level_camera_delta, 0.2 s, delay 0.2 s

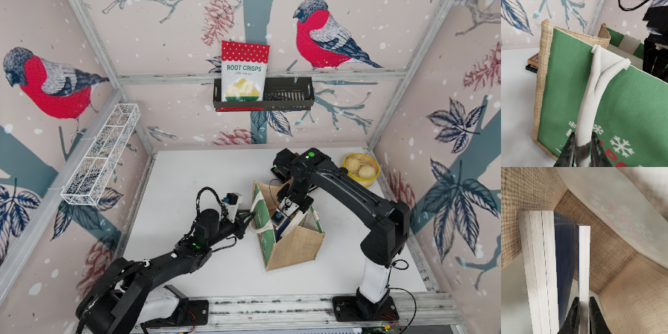R 118 706 383, -14 98 -11, -78 -4 63, 8. L -12 732 396, 76 25 60, 65 -31 -69, 14. Camera 899, -1 77 64, 100 2 0

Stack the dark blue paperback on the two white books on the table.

R505500495500500500492 L500500500500500500496
